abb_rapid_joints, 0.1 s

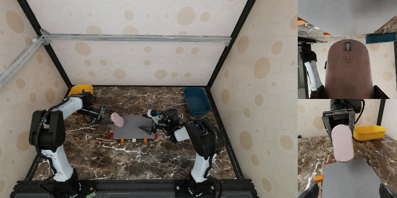R joints 21 104 35 59 -55 -9, 319 -34 143, 24 97 -10, 97 -24 0, 81. L joints -3 110 77 -59 64 -83, 339 136 148, -5 -90 -44, 99 -10 8, 60. Camera -129 -50 875, 65 -2 -76, -1 -100 2
T_ROB_R: MoveAbsJ [21.5,104.4,34.6,59.0,-54.5,-9.1], vmax, fine, tool0;
T_ROB_R: g_MoveTo 81.3;
T_ROB_L: MoveAbsJ [-3.0,109.9,77.5,-58.6,63.9,-83.5], vmax, fine, tool0;
T_ROB_L: g_MoveTo 60.2;

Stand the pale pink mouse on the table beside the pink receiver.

T_ROB_R: MoveAbsJ [15.2,84.0,32.1,21.3,-46.4,-23.5], vmax, fine, tool0;
T_ROB_R: g_MoveTo 82.2;
T_ROB_L: MoveAbsJ [-3.2,107.0,79.0,-61.7,50.0,-64.7], vmax, fine, tool0;
T_ROB_L: g_MoveTo 49.5;
